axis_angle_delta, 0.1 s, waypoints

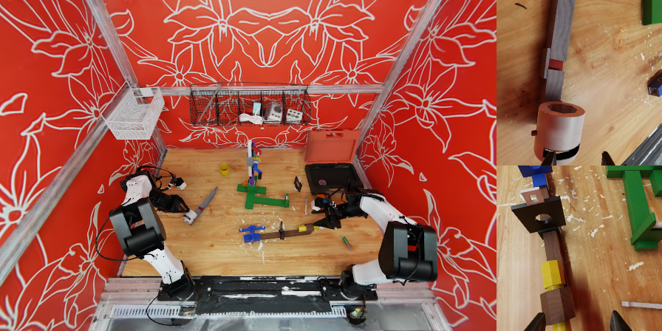R 240 -211 100, 9 73 -68, 99 -13 -2, 48. L 276 343 109, 5 -56 -83, -29 -80 52, 35. Camera -138 59 881, 65 1 -76, 0 -100 -1

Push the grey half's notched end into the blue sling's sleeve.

right position: -0.1 0.1 0.0; rotation: 0.39 -0.04 0.92 0.6; gripper: 4.8
left position: -1.2 1.9 -1.4; rotation: -0.33 -0.92 0.22 25.6; gripper: 3.5
